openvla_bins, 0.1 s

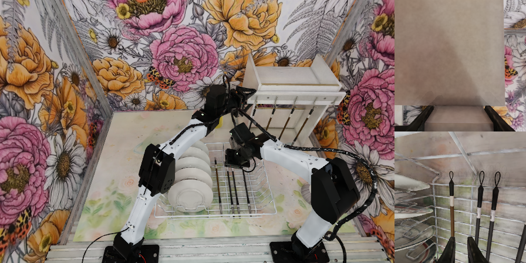R 133 143 878, -35 44 82, 93 19 30, 16. L 219 -138 817, 89 -35 30, 0 -66 -75, 59. Camera 868, -1 -65 -76

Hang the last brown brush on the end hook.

125 130 131 127 128 127 42 128 128 128 128 128 128 129
